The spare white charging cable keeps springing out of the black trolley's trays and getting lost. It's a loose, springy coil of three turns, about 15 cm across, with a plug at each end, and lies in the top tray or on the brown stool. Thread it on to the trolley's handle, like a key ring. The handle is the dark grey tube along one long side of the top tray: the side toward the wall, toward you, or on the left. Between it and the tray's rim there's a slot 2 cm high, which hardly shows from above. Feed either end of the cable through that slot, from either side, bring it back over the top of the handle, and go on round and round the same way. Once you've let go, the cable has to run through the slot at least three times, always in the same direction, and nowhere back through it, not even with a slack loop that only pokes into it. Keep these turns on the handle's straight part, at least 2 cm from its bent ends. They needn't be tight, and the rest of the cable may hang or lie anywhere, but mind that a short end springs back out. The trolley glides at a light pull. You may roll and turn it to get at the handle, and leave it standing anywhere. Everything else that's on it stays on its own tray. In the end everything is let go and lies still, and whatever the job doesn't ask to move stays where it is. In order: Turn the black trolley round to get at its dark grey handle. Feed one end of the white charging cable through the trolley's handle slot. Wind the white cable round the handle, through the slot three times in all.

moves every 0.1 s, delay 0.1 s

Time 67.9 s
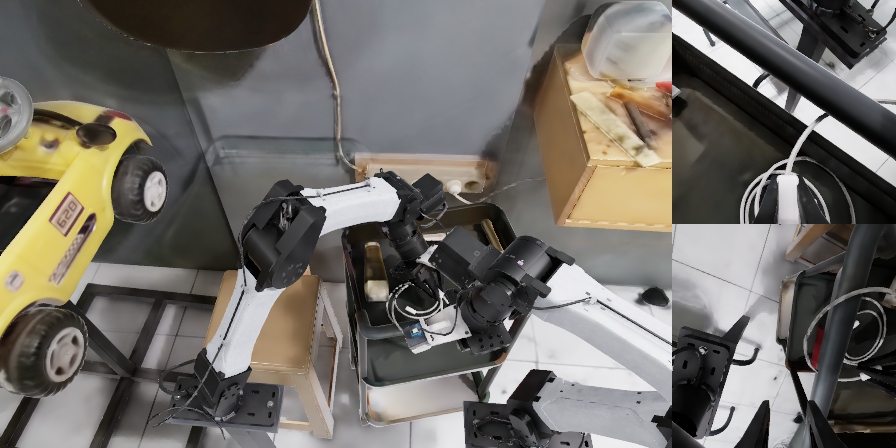C552 R541683335486599509478488597029 L538704364549574454436495424013

R525480500499528497500 L509447523503472491490
R524483502501528499500 L511443522504472491490
R523484504503527500500 L511443523505472492490
R517487503504520500500 L509457521504478494490
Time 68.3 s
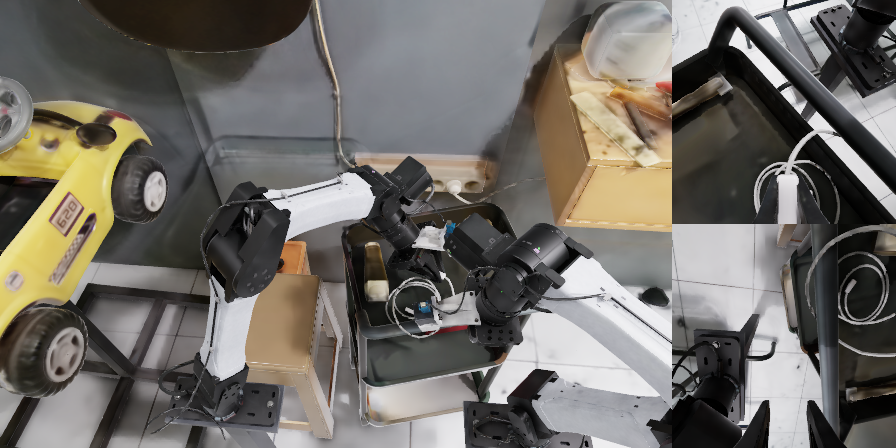C552 R548679335491599510505491599029 L538690367563571469457499410013

R516487504505519501500 L509457520504478494490
R516488506505521502500 L508456521504477493490
R514488507506518502500 L507460518505480493490
R514488507506518502500 L508451517506479491490
